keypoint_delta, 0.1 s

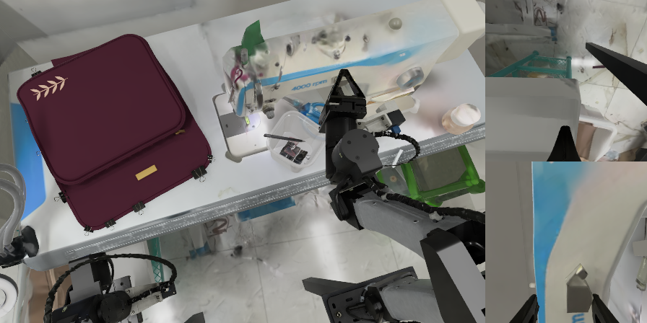R 183 564 343, 7 -1 100, 0 100 1, 52. L -258 791 -71, -1 100 3, 31 3 -95, 0. Camera 751, -1 95 31, 100 1 0

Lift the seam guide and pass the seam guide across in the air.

R501507503497502502498511498 L500500500500500500500500500
